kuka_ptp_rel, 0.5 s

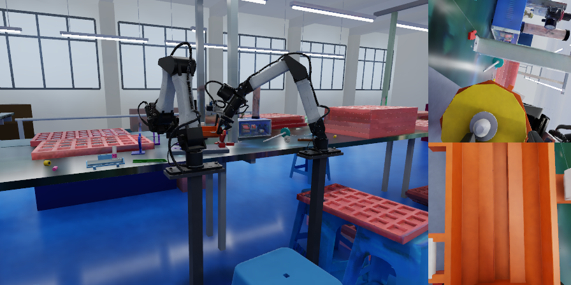R joints 48 110 81 -27 -1 -29, 323 58 106, 35 43 -83, 93 -27 25, 68. L joints 12 102 37 30 74 -67, 360 224 117, 43 -89 -16, 24 -6 97, 37. Camera -882 649 288, 89 -42 -18, -43 -90 0

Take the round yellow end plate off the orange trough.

R: GRIP(27.8)
L: PTP_REL {A1 0.13, A2 0.17, A3 0.03, A4 -0.13, A5 0.11, A6 0.44}
L: GRIP(37.6)
